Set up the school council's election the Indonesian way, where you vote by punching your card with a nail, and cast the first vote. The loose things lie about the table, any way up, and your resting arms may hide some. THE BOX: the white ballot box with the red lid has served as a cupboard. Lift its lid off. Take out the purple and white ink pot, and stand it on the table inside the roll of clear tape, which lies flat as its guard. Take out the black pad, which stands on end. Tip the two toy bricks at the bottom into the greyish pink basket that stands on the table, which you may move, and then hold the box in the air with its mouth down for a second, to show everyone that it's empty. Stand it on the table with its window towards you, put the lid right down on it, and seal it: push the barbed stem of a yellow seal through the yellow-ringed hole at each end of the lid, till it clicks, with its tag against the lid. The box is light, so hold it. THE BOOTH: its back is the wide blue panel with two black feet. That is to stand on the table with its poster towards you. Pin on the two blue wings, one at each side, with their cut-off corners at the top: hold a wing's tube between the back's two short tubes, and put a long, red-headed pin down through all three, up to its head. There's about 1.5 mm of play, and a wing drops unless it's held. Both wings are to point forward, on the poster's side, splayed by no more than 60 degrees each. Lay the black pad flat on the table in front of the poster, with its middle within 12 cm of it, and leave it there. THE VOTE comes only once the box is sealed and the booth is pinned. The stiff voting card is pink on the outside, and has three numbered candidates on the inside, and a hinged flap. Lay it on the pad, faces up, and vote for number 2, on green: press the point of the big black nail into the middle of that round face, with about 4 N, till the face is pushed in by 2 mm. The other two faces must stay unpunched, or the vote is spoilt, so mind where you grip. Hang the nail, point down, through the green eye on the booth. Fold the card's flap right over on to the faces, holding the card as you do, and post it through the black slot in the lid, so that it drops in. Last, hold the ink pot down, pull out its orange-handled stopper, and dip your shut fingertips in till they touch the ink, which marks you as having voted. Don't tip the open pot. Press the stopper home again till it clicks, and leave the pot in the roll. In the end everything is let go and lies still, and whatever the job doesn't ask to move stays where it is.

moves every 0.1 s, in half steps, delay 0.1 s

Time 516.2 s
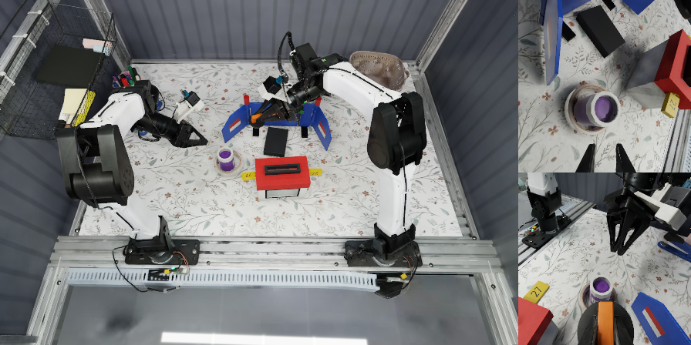C562 R494663378413539472466491593010 L456679373573569503553447433007

R502496500 L519500473422434550500
R502496500 L517512485435424551500
R502496502 L514516495445418555500
R502496502 L514512507457410554500
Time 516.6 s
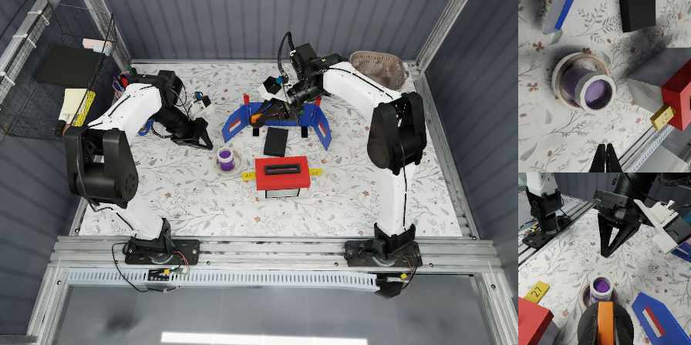C562 R494663378413539472466491593010 L461680369551585491580448470000

R504496502 L515508515467404554500
R502496500 L519502521481398551500
R502496502 L521496527492394548500
R502496502 L526490531506386544500
